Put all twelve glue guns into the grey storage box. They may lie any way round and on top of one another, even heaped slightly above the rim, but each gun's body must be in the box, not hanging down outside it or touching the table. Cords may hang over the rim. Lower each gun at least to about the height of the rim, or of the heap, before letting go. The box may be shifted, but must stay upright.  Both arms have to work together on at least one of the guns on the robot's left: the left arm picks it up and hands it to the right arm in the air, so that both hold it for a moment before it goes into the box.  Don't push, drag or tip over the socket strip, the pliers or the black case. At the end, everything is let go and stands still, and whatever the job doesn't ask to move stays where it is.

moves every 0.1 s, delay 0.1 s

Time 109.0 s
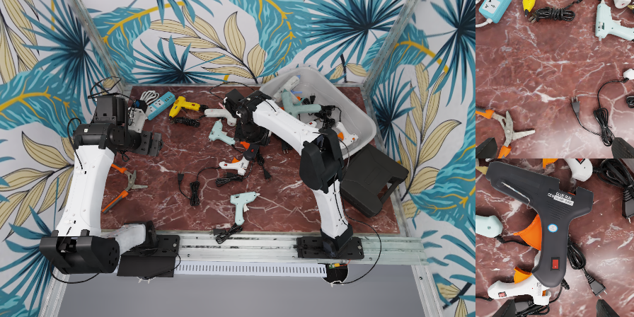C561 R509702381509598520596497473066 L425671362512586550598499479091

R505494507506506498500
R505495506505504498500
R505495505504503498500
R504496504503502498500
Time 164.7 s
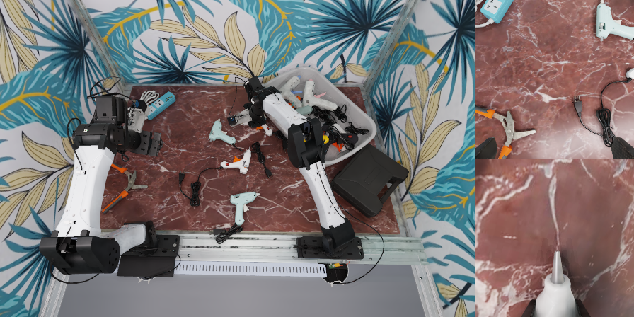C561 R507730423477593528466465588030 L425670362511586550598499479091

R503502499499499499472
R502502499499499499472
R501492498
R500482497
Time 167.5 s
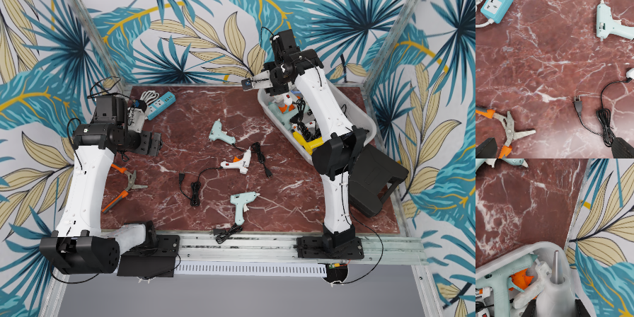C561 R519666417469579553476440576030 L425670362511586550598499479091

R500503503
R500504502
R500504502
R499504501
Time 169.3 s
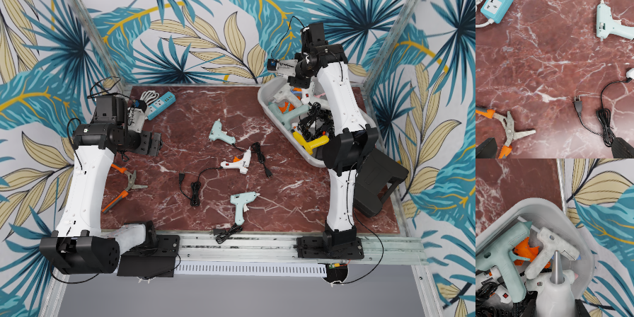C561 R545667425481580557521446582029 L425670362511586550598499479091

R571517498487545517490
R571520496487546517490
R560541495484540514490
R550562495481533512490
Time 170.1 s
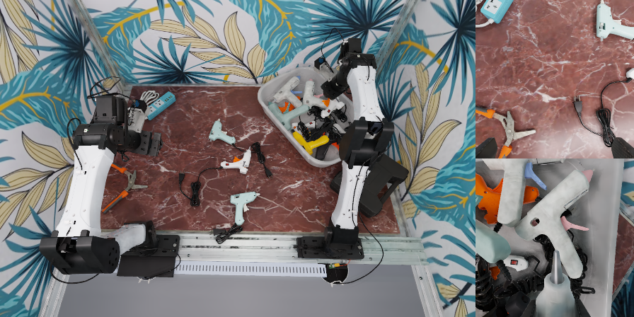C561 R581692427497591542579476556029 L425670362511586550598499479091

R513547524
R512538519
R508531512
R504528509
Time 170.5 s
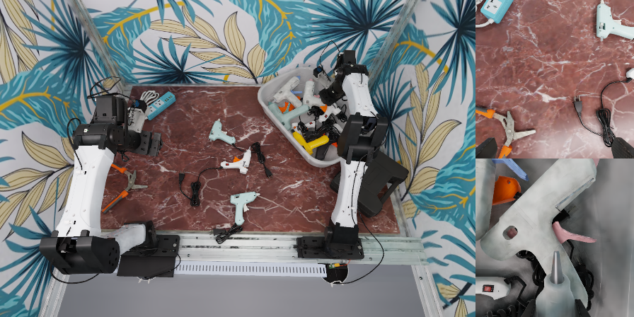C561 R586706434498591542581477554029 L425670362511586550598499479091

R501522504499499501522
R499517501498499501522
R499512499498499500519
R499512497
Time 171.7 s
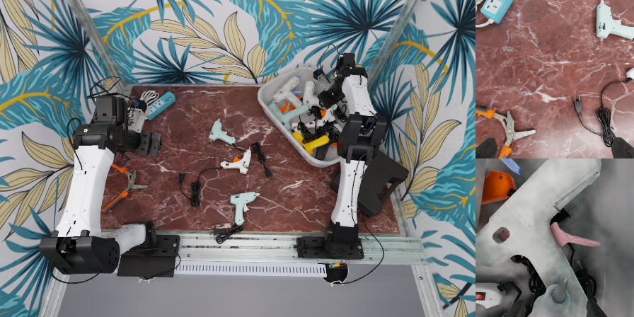C561 R586707435498591542581477554050 L425670362511586550598499479091

R431436472503506507500
R415460467498507509500
R414483460493510509500
R420495454489513508500
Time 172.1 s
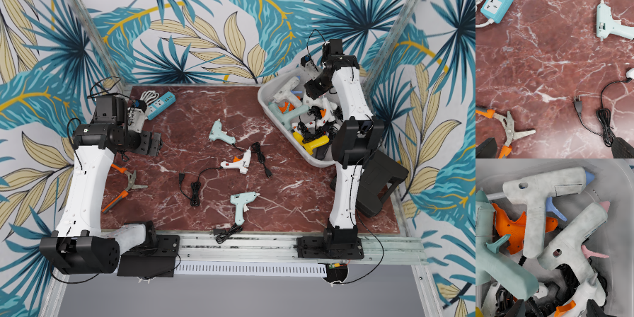C561 R563690429492588546582480553050 L425670362511586550598499479091

R428496450490516507500
R433491447492517506500
R437487441493517505500
R439483440495517504500
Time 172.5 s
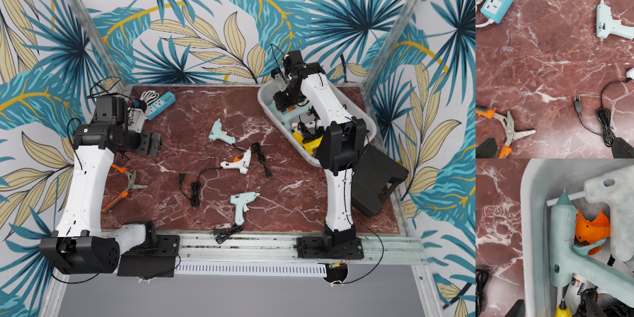C561 R536695415489593534587493549050 L425670362511586550598499479091

R444485436495518503500
R448488432495518502500
R456491427495519501500
R461490425496519501500
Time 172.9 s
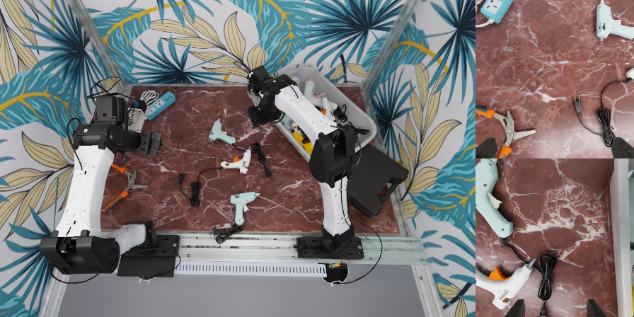C561 R513695394490596527591499541050 L425670362511586550598499479091

R468490422497520500500
R473489421498520500500
R481493418500521499500
R487496417501521498500
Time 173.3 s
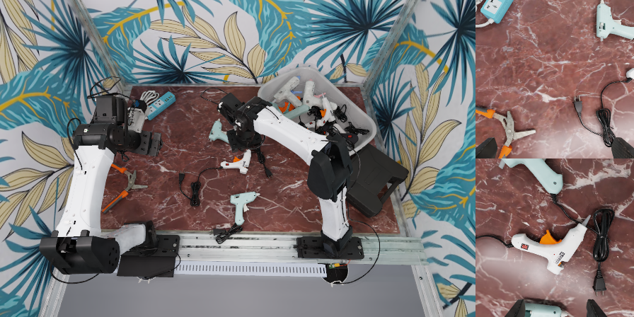C561 R497697368493597522595500530050 L425670362511586550598499479091

R496502417502521498500
R501506420504521499500
R511512425506521500500
R515514430508521501500
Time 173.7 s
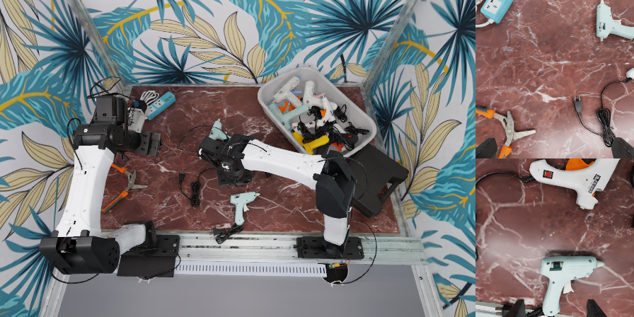C561 R493702338500598519598496519050 L425670362511586550598499479091

R516510449509519503500
R513504465509517504500
R508496488509514505500
R505491501508510504500
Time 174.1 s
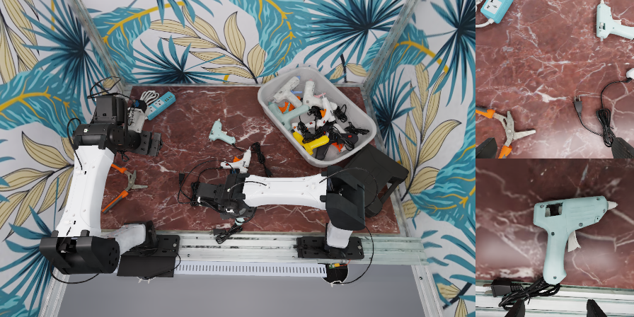C561 R496709318504598522600495507050 L425670362511586550598499479091

R505489506507507503500
R506489506506504502500
R507489505505503501500
R507489505505502501500
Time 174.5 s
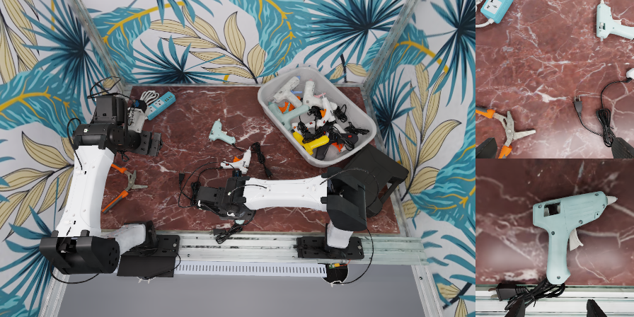C561 R496709318503597524600497501050 L425670362511586550598499479091

R506491504504501500500
R506495502503500499500
R506500500
R504501499
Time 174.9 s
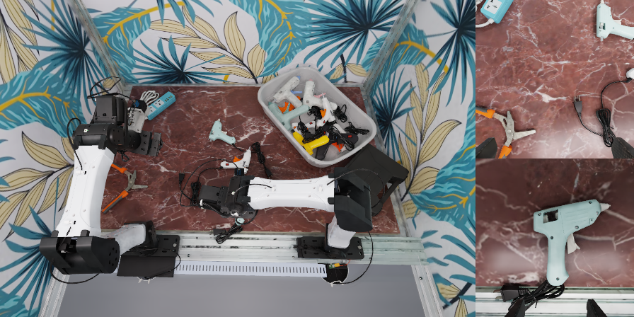C561 R496706319501596528600499499050 L425670362511586550598499479091

R502500499
hold
hold
hold
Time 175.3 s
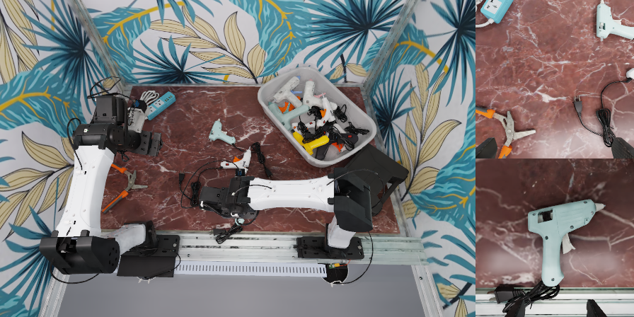C561 R498707319503596528600497499050 L425670362511586550598499479091

hold
R497513500495501500506
R496526499491501500506
R496544499486502500500
R496559498483503500500
R494558497485501500500
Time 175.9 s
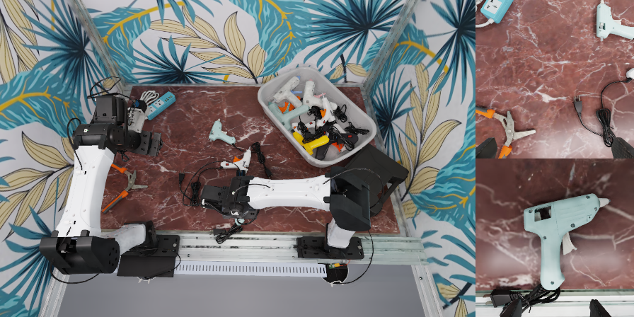C561 R498713319504597522600497497055 L425670362511586550598499479091

R491551497489500502500
R488540498493499504500
R489536499495499504500
R491527500496499503500
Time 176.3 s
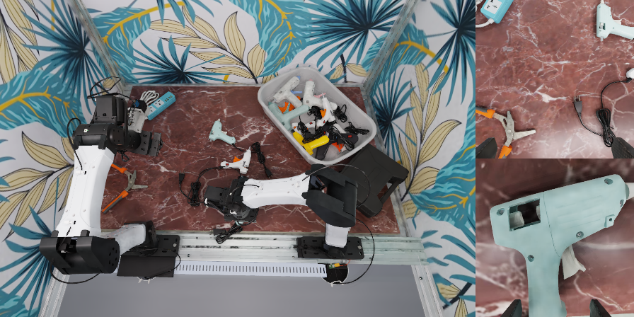C561 R499726319505599514600496496055 L425670362511586550598499479091

R493518500497499502500
R495512500497499502500
R497510500
R499510499
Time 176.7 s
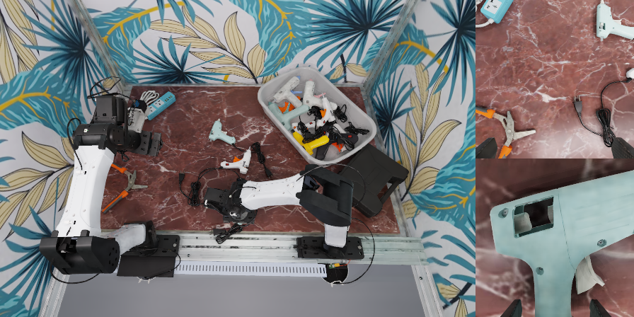C561 R497730319502599513600498497055 L425670362511586550598499479091

R500509499
R500508499
R501507499
R500503499
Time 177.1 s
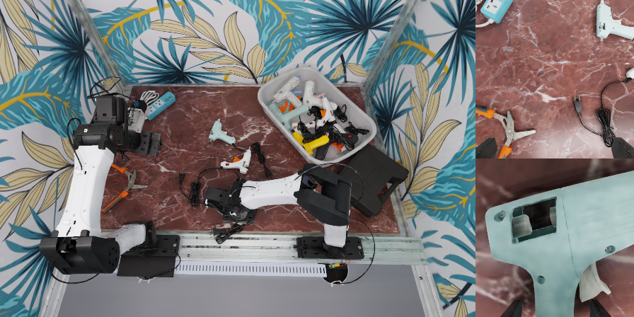C561 R497731319502599511600498497055 L425670362511586550598499479091

hold
hold
R500501499500500499460
R500501499500500499460
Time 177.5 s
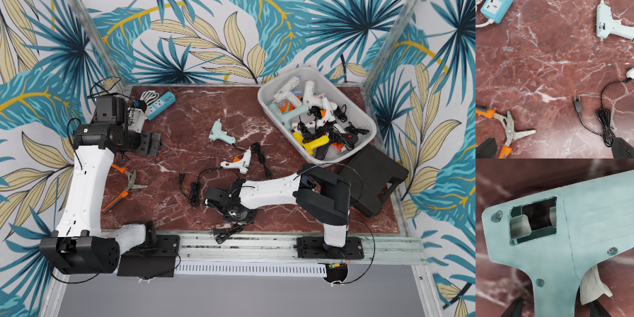C561 R497732319502599511600498497046 L425670362511586550598499479091

R501501500500501499463
R502501500500501499468
R502501500500501499468
R502501499500500499468
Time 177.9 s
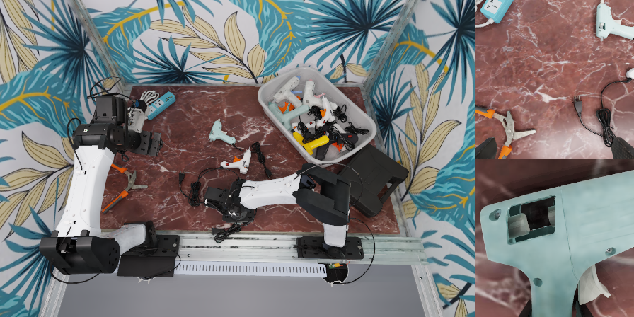C561 R496732319502599511600499497033 L425670362511586550598499479091

R502490500
R502478500
R502463500
R497450501
R495431501501501503490
R496418500502501504490
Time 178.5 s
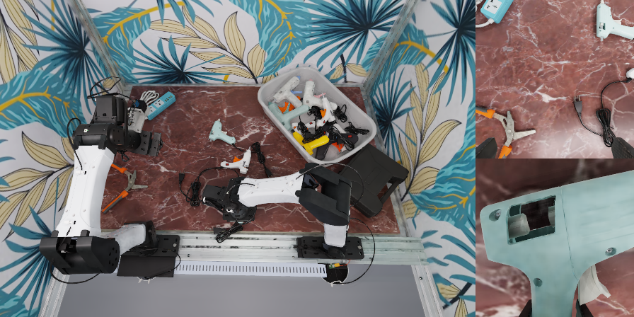C561 R497726318506599509600494497033 L425670362511586550598499479091

R501410509502504505490
R508408517502508505490
R519417535503514506490
R528426550504520507490
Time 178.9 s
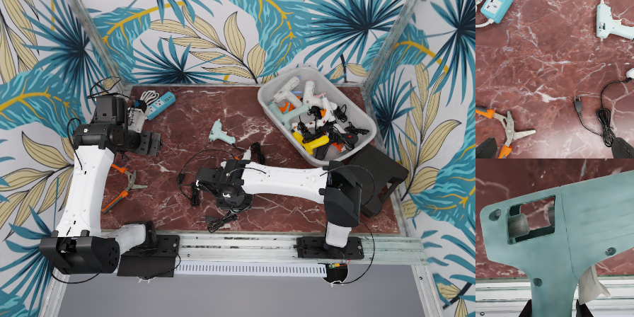C561 R494702323500599511600500493033 L425670362511586550598499479091

R538435556505523507490
R540438556506523509490
R543438552508523510490
R547436550510523511490
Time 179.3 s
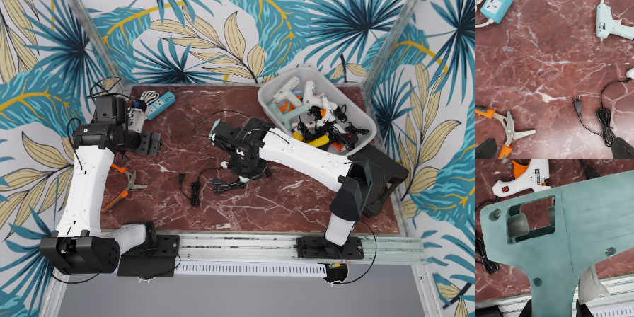C561 R504685342498599514595506468033 L425670362511586550598499479091

R550437544511522510490
R553438539512522510490
R545448526511517508490
R536457516510513506490
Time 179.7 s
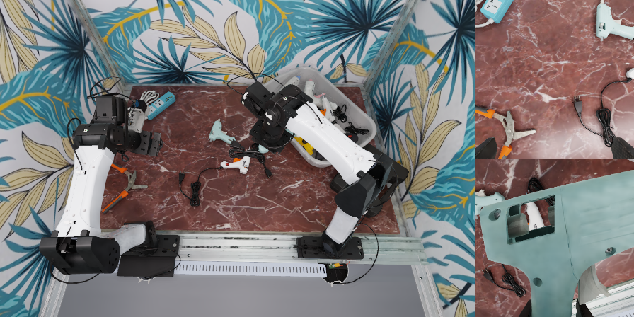C561 R520671359496598521582515445033 L425670362511586550598499479091

R521469506509507504490
R510476501508503504490
R505480500507501503490
R504480501508501504490
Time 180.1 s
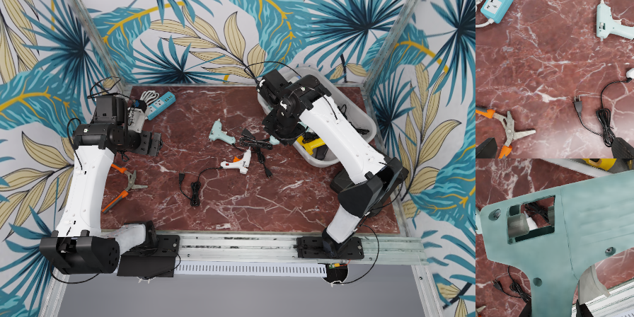C561 R526666361496597523578517440033 L425670362511586550598499479091

R504480501508501504490
R503480502508501504490
R503482502507501504490
R501487503506501503490
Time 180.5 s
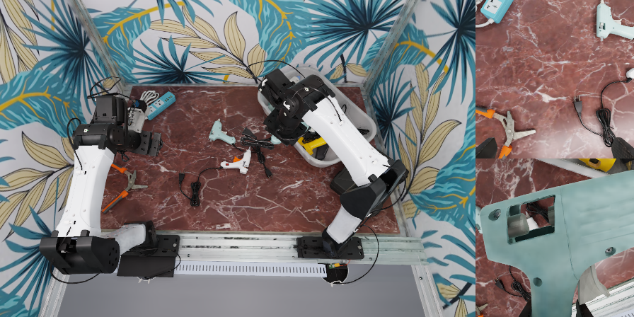C561 R527664360495597525577520440033 L425670362511586550598499479091

R500494503503501501490
R498499503
R498501503
R498503503
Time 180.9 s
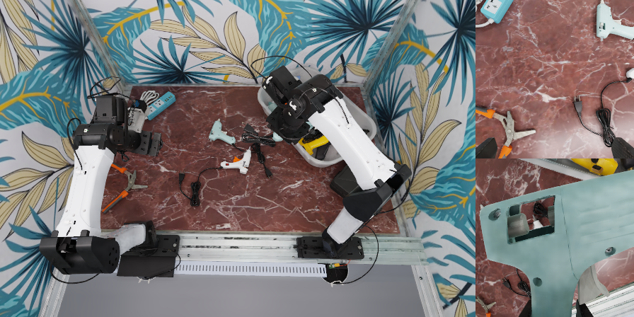C561 R527660361493595529576524440033 L425670362511586550598499479091

R498504502
R498504502
R499504501
R499503501
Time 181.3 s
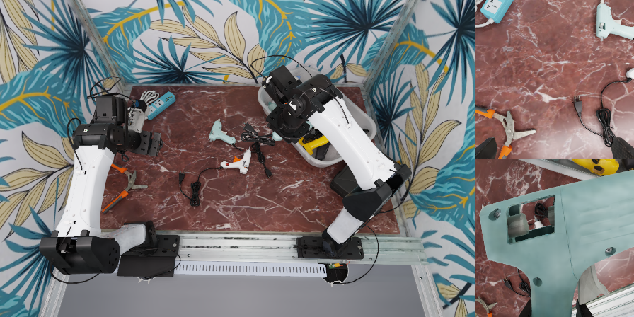C561 R527661361493595530576524440033 L425670362511586550598499479091

R499502500
hold
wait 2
R500500512502493499490
R499499524504487498490
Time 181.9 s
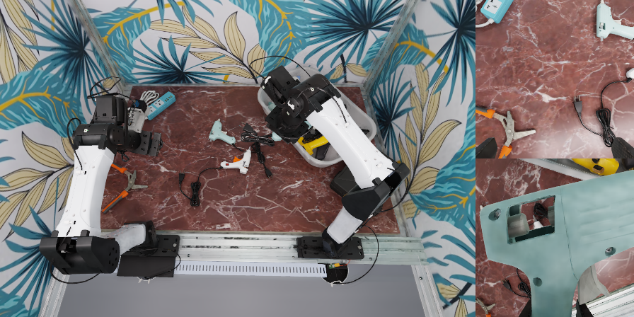C561 R527661361494595529577523440033 L425670362511586550598499479091

R500499547508474495490
R501499563512464494490
R506499574515456491490
R509498578518451488490
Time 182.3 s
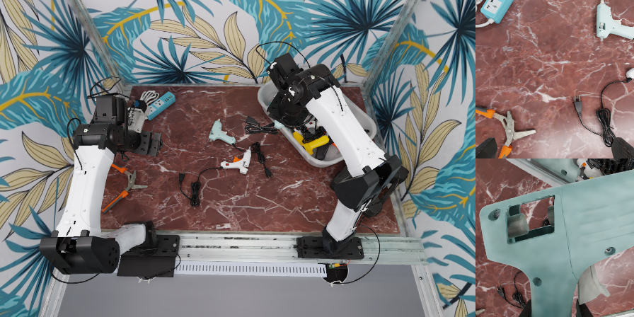C561 R530662376493594534588522457033 L425670362511586550598499479091

R514496579520449485490
R518495578522448483490
R526496576522449480490
R531495575523450478490
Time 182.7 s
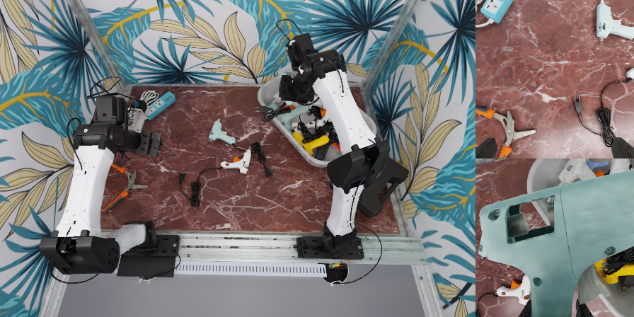C561 R539663401491589545599511499033 L425670362511586550598499479091

R535507571520452477490
R536520567516454476490
R521547547504463482490
R505566531493472488490
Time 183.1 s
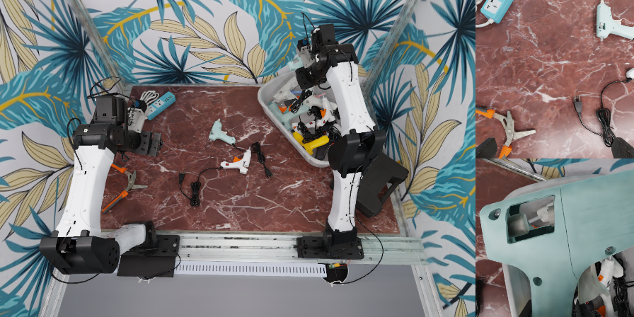C561 R555669422492584553592486536033 L425670362511586550598499479091

R488573521490481494490
R477572520491487499490
R473563524496491501490
R470557530500494503490
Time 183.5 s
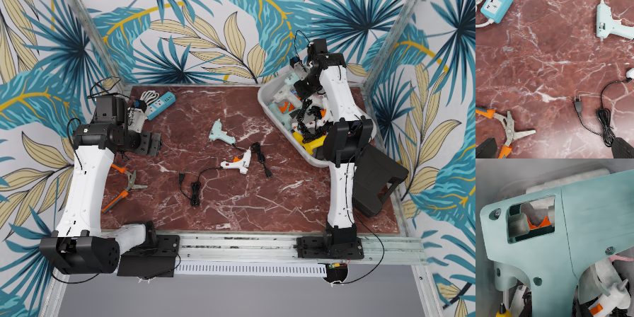C561 R557693430494591541584483552033 L425670362511586550598499479091

R473547527502495503490
R478536523503496503490
R484524517504497504490
R487520516504498504490
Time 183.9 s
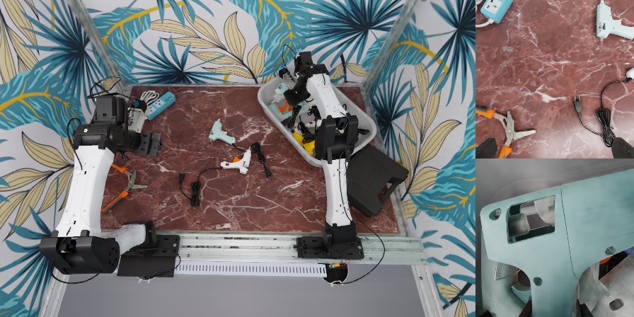C561 R551709435492592539582484555033 L425670362511586550598499479091

R489520512502499503522
R491520507500499503522
R491518502499498502520
R492513499498498502500
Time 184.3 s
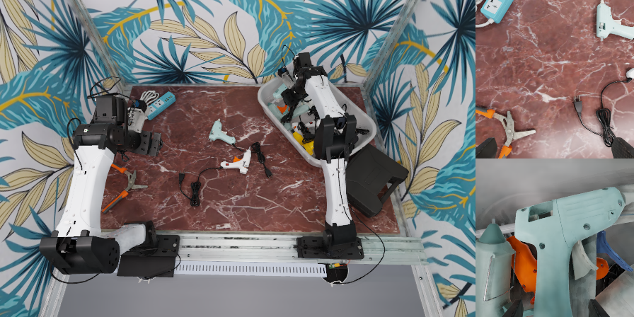C561 R550711439491590543582482554053 L425670362511586550598499479091

R492510498498498502500
R492509497498498502500
R493497496500498502500
R495484494501499502500
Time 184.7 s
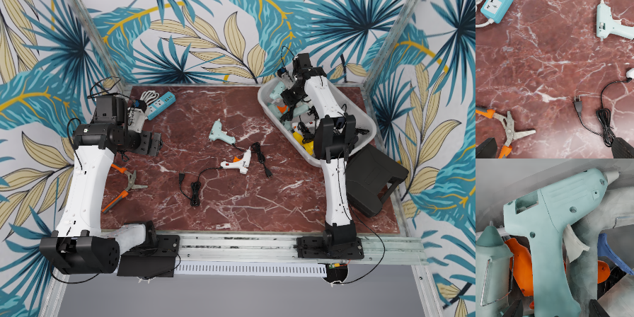C561 R550712440491590543582482555054 L425670362511586550598499479091

R497460491504499503500
R498434491509499504500
R485421482509495504500
R472416474509491504500
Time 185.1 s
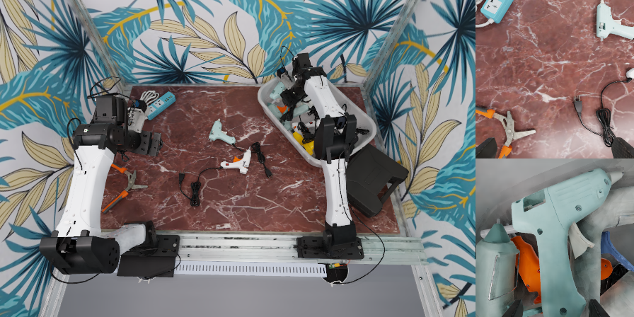C561 R549708438490589544582482555054 L425670362511586550598499479091

R450438462503484502500
R435462452498479501500
R429484444493476499500
R432495439491475498500
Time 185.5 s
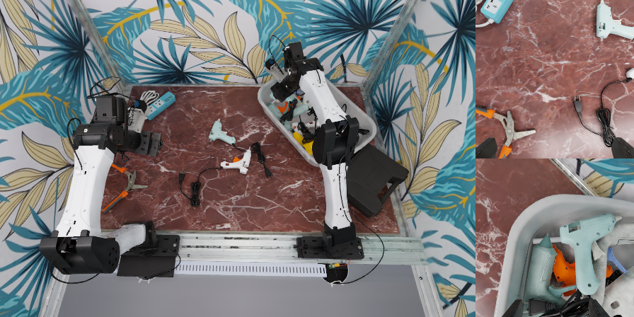C561 R533692430482587546573480565054 L425670362511586550598499479091

R440497435490475498500
R445495434491475498500
R449491431492475498500
R451490429493474498500
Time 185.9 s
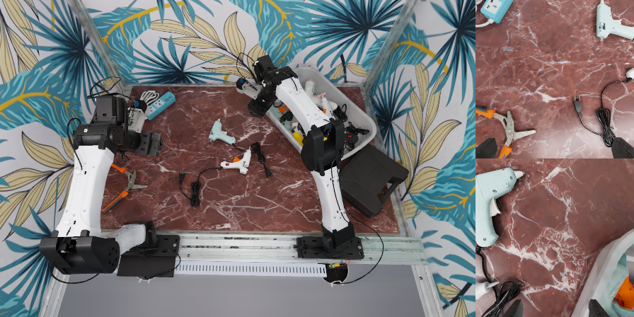C561 R510697411476592530553487584054 L425670362511586550598499479091

R455496426493474498500
R460502425492474498500
R468511427492476498500
R473516431493477499500
